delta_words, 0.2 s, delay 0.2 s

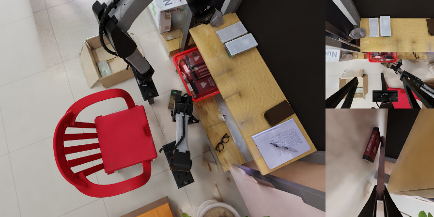R 260 1130 133, 93 32 -16, 34 -93 11, 13. L 143 467 462, 44 88 17, 38 -1 -93, 93. Camera 1232, 0 98 20, 100 0 0

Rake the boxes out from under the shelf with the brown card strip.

R left 5 up 7 near 1 tipaway 1 tipleft 1 close 13 L right 0
